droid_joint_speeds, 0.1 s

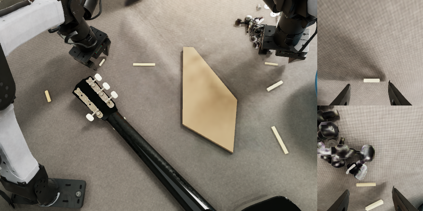R joints 29 130 104 -65 1 39, 377 -189 31, -2 -2 -100, -17 -99 2, 61. L joints -13 123 89 -58 1 -73, 384 312 22, -2 0 -100, 87 -49 -2, 53. Camera 8 -6 706, 32 17 -93, 7 -98 -16

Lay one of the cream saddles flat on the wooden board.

[0.00, 0.00, 0.00, 0.00, 0.00, 0.00, 0.33, -0.01, 0.05, -0.01, 0.07, 0.00, -0.01, 0.42]
